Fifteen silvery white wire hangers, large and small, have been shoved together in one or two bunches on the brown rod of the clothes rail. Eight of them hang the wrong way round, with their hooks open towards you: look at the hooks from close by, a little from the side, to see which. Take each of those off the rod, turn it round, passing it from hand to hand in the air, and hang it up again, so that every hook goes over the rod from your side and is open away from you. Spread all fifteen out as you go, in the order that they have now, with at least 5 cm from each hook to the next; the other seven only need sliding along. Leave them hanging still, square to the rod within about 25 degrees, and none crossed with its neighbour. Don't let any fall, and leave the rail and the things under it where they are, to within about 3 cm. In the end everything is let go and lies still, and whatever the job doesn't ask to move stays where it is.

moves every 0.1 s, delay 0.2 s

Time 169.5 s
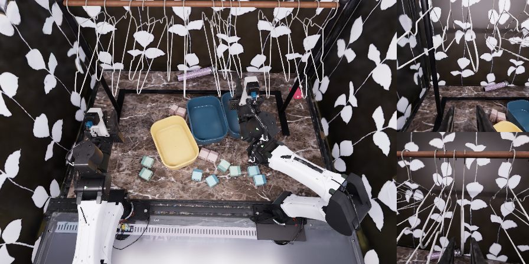C561 R535638378489471595599496510019 L428658357502497600600499498026

R496495502501498502500 L500499502
R497496502 L499498500
R497497502 L499497500
R497497502 L500498500
R497497502
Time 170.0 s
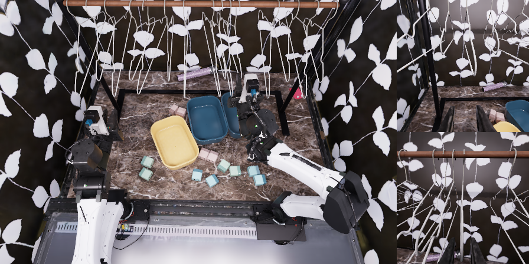C561 R534638379489471595599497510019 L429657357503497600600499497026

R498498501
hold
hold
hold
hold
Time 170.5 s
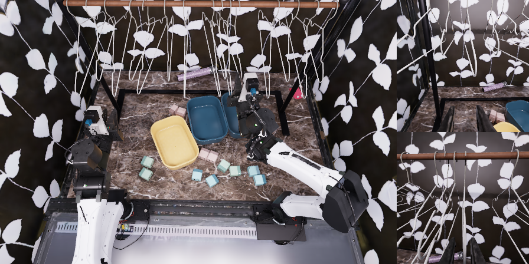C561 R534637380488470595599498512019 L429657357503497600600499497026

hold
hold
hold
R501501500500500500481 L499500500500499500511
R502501501500500500481 L500501500500499500511
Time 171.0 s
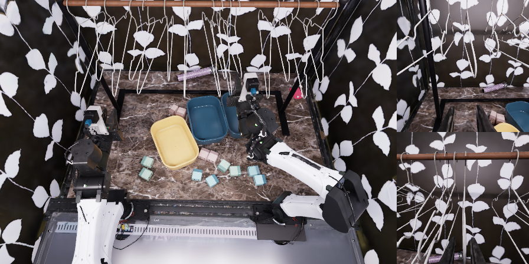C561 R534637380488470595599498512019 L429656357503496600600499497026

R502502501499500500494 L500501500500499500506
R501503501499501499500
R500501499498501499500
R501500498496501499500
R502495498495502499497
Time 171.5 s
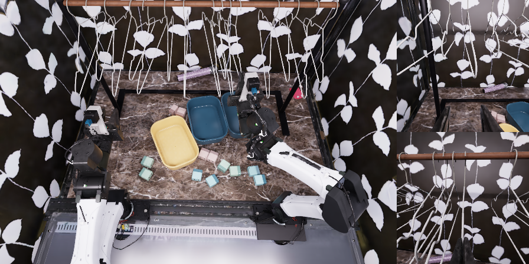C561 R534637380489470595599498511003 L429656357502496600600499498036

R504491497493503499497
R504488496493504500497
R505486496493504501497
R505487498493504502497
R506488500492504502497
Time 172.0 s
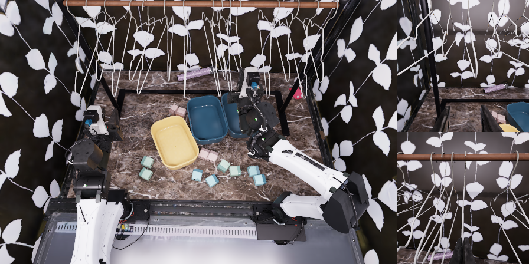C561 R534633381490475596600498510003 L428656357502496600600499498036

R505490502491503502497
R504494504491503502497
R503500507489504502497
R503506510488504502497
R503511509487504504497
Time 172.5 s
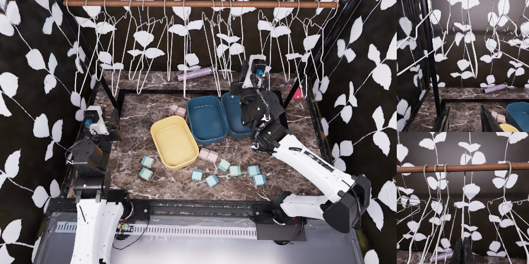C561 R536625381494480598600504507003 L429656357502496600600499498036

R504513507488504507497
R506517501489504510497
R507519497491503512497
R507526488494501513497
R508530481496499515497
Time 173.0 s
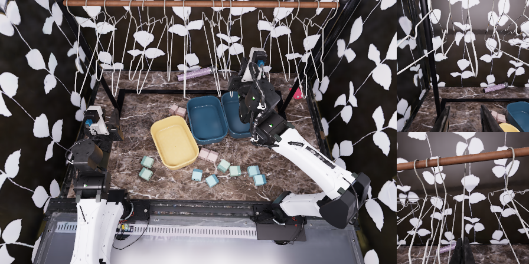C561 R535627384497491600599513504003 L429657357502496600600499498036

R508538471498495517497
R507537465500492520497
R506535463502489522497 L501500500500501500500
R504534463503486523497 L502499500500502499500
R500534465503482525497 L506500500500505495500
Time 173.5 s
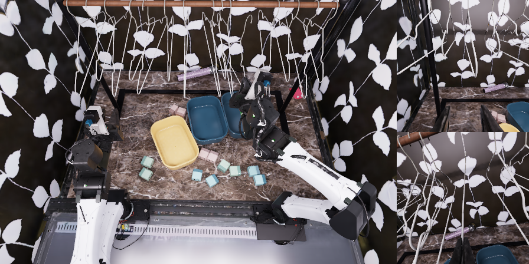C561 R538642376493498600595529507003 L429657357502496600600499498036

R496535465502479527497 L510502500501509490500
R493535467500474530497 L517506501500516481500
R493536468498471531497 L520510501498521473500
R493532474496470530497 L527515500495529463500
R493528478495470528497 L532518498492535456500
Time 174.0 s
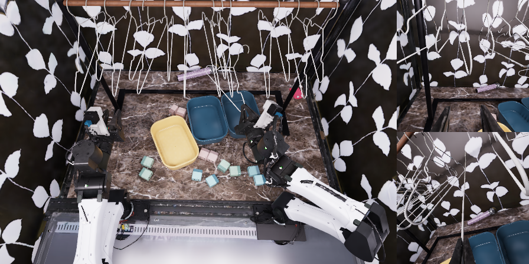C561 R539660363473494596580555526003 L431658358509496599599490490036

R490520482494470525497 L536524496486541452500
R489516483493469523497 L538527494481545451500
R489511485492467521497 L537528492475547453500
R489508485491466519497 L535527490470547455500
R488509488488463517497 L533522490467545460500
